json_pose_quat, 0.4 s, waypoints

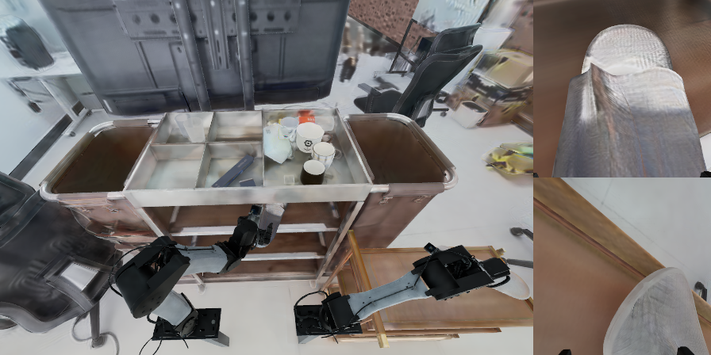R 192 -762 65, 56 -30 -77, 44 -69 58, 60. L 322 -14 205, 81 -36 -45, -41 -91 0, 89. Camera -107 -41 958, 66 0 -75, -2 -100 -2
{"right": {"position": [0.192, -0.762, 0.065], "rotation": [0.248, 0.890, 0.309, 0.227], "gripper": 0.060}, "left": {"position": [0.322, -0.014, 0.205], "rotation": [0.110, 0.834, -0.176, 0.512], "gripper": 0.089}}

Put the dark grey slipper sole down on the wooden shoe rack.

{"right": {"position": [0.191, -0.761, 0.067], "rotation": [0.246, 0.891, 0.309, 0.226], "gripper": 0.065}, "left": {"position": [0.320, -0.013, 0.206], "rotation": [0.109, 0.834, -0.175, 0.512], "gripper": 0.090}}
